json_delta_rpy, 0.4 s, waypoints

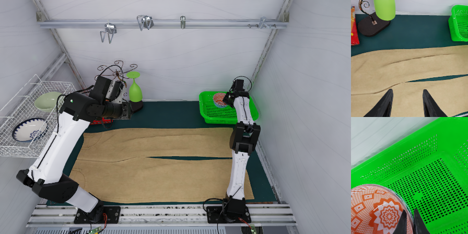R 622 -414 142, 65 -12 -75, -44 -87 -23, 11. L 324 152 360, 61 -20 -77, -12 -98 17, 42. Camera -142 -52 867, 65 -1 -76, 0 -100 1

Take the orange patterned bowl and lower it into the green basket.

{"right": {"position": {"x": 9.3, "y": -12.7, "z": -51.7}, "rotation": {"roll": 0.5, "pitch": 3.0, "yaw": -2.9}, "grip": 0.00}, "left": {"position": {"x": 0.2, "y": -0.1, "z": -0.3}, "grip": 0.47}}
